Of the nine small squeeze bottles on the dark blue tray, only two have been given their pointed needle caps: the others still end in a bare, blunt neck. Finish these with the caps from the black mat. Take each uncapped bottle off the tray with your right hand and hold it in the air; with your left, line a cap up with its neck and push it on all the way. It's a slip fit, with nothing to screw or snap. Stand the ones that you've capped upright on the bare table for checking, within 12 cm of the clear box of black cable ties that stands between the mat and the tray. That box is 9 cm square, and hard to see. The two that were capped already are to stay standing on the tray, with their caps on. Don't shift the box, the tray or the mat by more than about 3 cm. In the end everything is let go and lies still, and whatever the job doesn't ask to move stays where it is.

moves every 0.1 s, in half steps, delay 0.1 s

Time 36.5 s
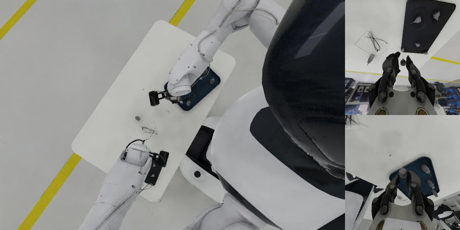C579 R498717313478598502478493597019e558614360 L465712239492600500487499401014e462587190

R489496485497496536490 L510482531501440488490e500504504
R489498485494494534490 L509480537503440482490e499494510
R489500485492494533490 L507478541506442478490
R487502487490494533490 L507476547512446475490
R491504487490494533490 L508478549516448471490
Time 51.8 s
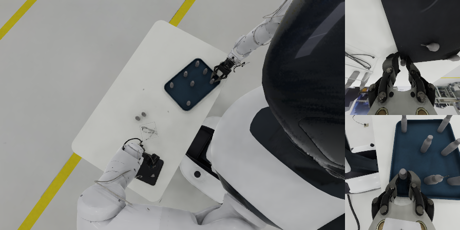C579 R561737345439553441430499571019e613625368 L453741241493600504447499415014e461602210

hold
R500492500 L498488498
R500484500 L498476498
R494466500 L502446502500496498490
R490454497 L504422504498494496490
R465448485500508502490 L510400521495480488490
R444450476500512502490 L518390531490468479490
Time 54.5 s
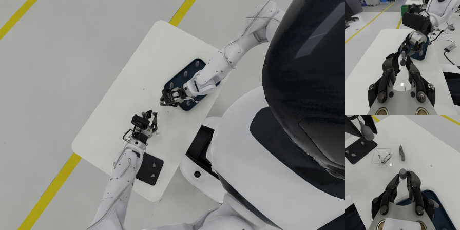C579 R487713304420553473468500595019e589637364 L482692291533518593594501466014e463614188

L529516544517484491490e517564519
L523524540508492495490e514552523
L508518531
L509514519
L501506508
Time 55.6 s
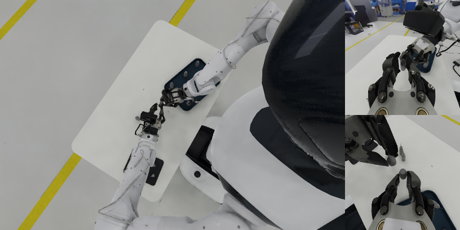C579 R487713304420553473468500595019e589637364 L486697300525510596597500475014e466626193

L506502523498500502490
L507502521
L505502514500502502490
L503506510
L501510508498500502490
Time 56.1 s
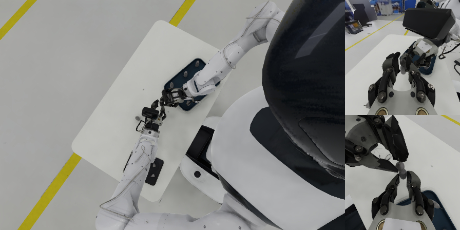C579 R487713304420553473468500595019e589637364 L487698305525511596597501475014e466627196

L506512506
L502510504
L502510502
L500504502
hold
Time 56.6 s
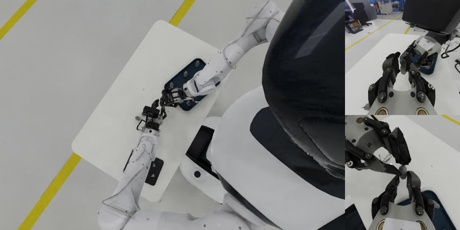C579 R487713304420553473468500595019e589637364 L488700306525512596597501475014e466628198

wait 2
L500502500
L500504498
L500508498
L500510498
L502512500
L502512500
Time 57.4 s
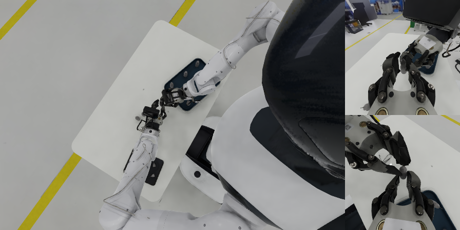C579 R487713304420553473468500595019e589637364 L488701306525512596597501475014e467629198

L502508500
hold
hold
hold
L502504498
L500508498
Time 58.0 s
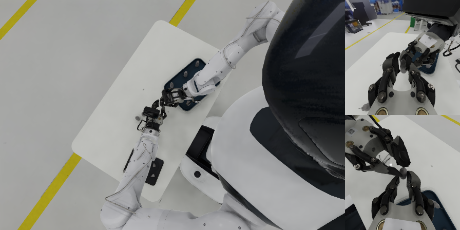C579 R487713304420553473468500595019e589637364 L488703306525512596597501475014e467630199

L500508500
L500504500
L502502500500500500514
L502500500500500500507
L502500500500500500505
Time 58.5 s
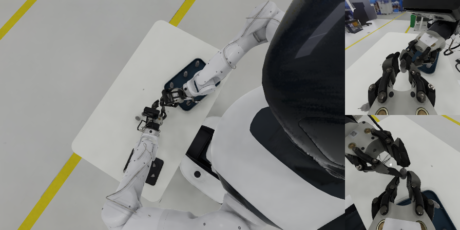C579 R487713304420553473468500595019e589637364 L488703306525512596597501475022e467631199

hold
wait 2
L497496490
R498502500 L495492480
R494506498 L485488455496498502500
R490510495 L483484435492496503500
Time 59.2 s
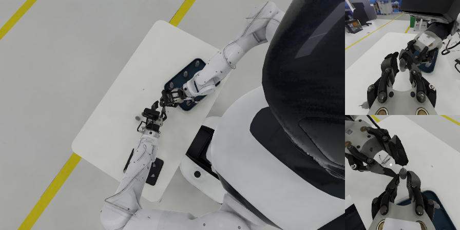C579 R486714304420553473468500595019e588638363 L488702302525512596597501475021e467627194

R479520486500502500490 L476492412478484504500
R469528480 L477502400466474505500
R458540473 L482506394458470503500
R452546470500502500490 L484508397456468503500
R454548469 L485510399454466499505e531452404
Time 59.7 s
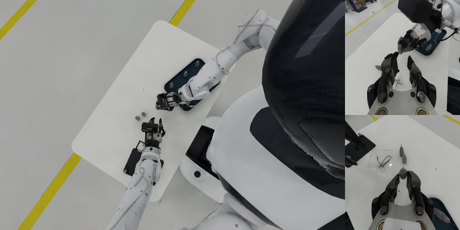C579 R477723298419553474469499595019e580644357 L482704275501547588600501498021e468614172

R458546469498502500490 L487512401452466496505e537462412
R464544477 L485510405454466495500
R469542480 L485510407457466491500
R479540486 L487512403455466487500
R487536491 L487512405455466487500
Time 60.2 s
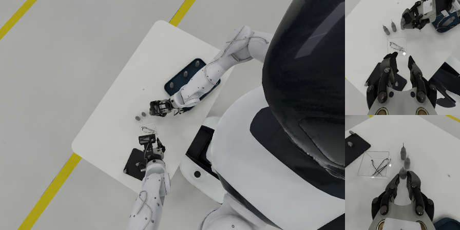C579 R470732294419553474470500595019e573651349 L478709251484578561597500525025e474606157

R492530497 L485512407457468485500
R494526500 L487512407459468481500
R496516500 L483514404459466479500
R496510500 L485512407459466479500
R498504500 L481512408462466477500
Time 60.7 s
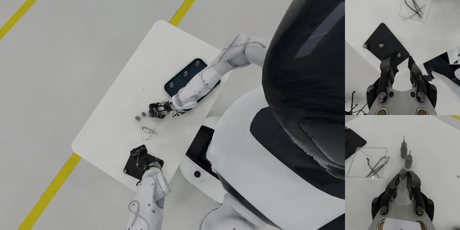C579 R469737293419553474470500595019e570653345 L476713226488597521585499553025e478602152

L481514410464468475500e509502491
R500502500500500500515 L480512424472472478500e507506492
R500502500500500500515 L489512437477476480500
R500502500500500500513 L491508455485484487500
L494504473491492491500
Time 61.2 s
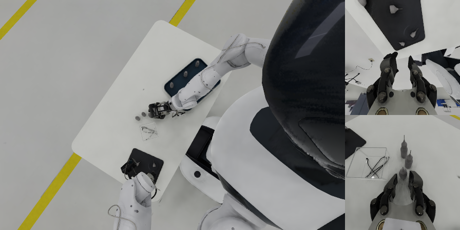C579 R469738293419553474470500595032e570653345 L474716208505600496571499570025e479602151

L497502490496496496500
L496500498
hold
hold
R506492502 L498502500500496500500
R512482505 L498502500500494500500
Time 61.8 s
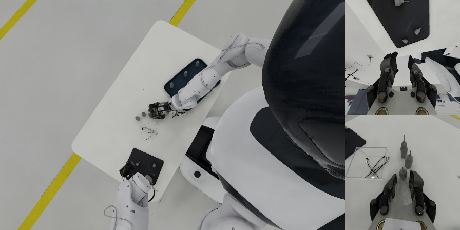C579 R469737293419553474469501595033e572653346 L473716207507600494569499572025e479602151

R525462514 L498504500500484500500
R539448521 L500508500500476500500
R565448537500506500500 L500510498500468500500
R586454555500512500500 L502512496500460500500
R603474566500514500507 L500514496500454500500
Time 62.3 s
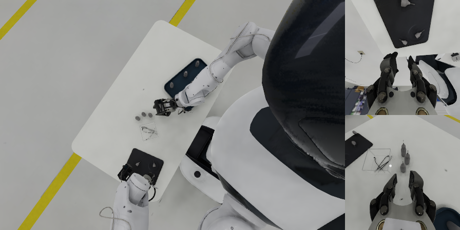C579 R481726299418552477473501596033e582647355 L473717208508600497551499586025e479603151

R609486570502516498507 L500516496498452500500
R613498575502516496505 L500516496498450500500
R611498572500516498500 L502518496498450500500
R613500577500518498500e603462514 L500518494498450500500
R613502575502518496500e600460507 L500520494500450500500
